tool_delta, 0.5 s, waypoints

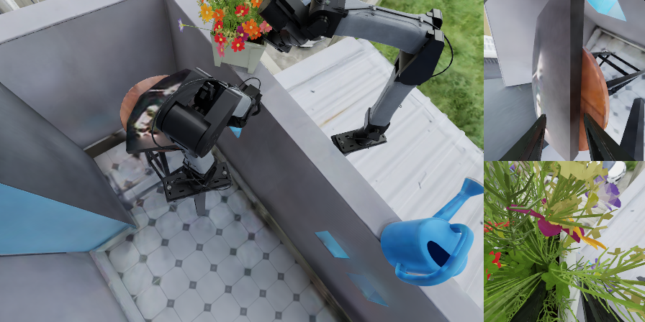R 151 524 598, -23 68 70, 90 41 -11, 43. L -38 717 426, -65 64 41, 63 76 -17, 55. Camera 769, 14 93 34, 99 -15 0

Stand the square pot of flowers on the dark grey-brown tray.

R500500500500500500501 L529377396474524465495
